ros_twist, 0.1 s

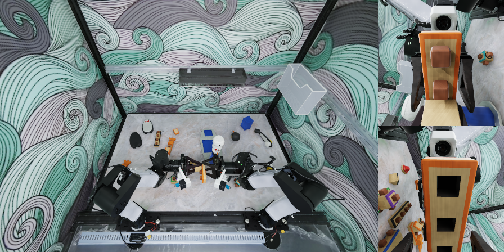R 200 -10 174, 2 100 0, 24 0 97, 60. L 204 16 175, 0 -100 -1, -26 1 -97, 31. Camera -138 68 869, 66 -1 -75, 0 -100 0

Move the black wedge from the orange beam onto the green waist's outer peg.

right_twist: {linear: {x: 0.000, y: 0.000, z: 0.000}, angular: {x: 0.00, y: 0.00, z: 0.00}}
right_gripper: {position: 0.060}
left_twist: {linear: {x: 0.000, y: 0.000, z: 0.000}, angular: {x: 0.00, y: 0.00, z: 0.00}}
left_gripper: {position: 0.000}
